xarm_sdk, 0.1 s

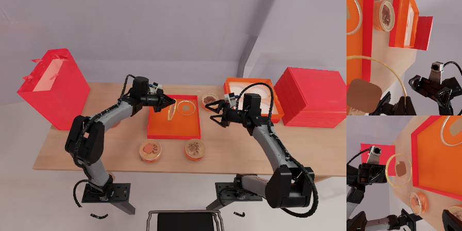R 299 -168 232, 43 82 -38, -3 -41 -91, 92. L 371 2 219, 21 -92 -34, 13 -32 94, 3. Camera -177 27 909, 56 -3 -83, -1 -100 3
right.set_servo_cartesian([299.3, -168.2, 232.0, -112.5, -8.8, -24.3])
right.set_gripper_position(839)
left.set_servo_cartesian([371.0, 2.1, 218.8, 109.8, 3.0, 14.2])
left.set_gripper_position(28)

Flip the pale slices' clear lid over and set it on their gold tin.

right.set_servo_cartesian([300.7, -135.4, 233.9, -102.6, -5.6, -25.4])
right.set_gripper_position(847)
left.set_servo_cartesian([367.2, 10.4, 266.3, 98.9, 4.5, 16.0])
left.set_gripper_position(0)
